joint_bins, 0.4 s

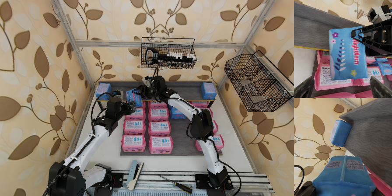R joints 35 135 123 -12 -40 49, 468 151 228, 21 93 -30, 35 -36 -86, 59. L joints -16 67 52 -14 1 -25, 365 193 236, 84 -26 -48, -7 -92 37, 92. Camera -123 69 882, 64 1 -77, 1 -100 0

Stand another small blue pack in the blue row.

114 119 148 43 115 49 50 143 108 111 137 133 143 255
